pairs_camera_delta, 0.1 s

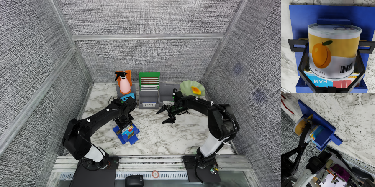R 143 170 822, -81 50 30, 55 83 10, 78. L -104 218 794, -1 63 78, 77 -49 41, 8. Camera 856, -2 -66 -75

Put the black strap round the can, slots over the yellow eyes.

R: grip=+1 | L: position x=-1 y=+0 z=+7 rotation rx=-0.7 ry=+0.3 rz=+0.0 grip=-8
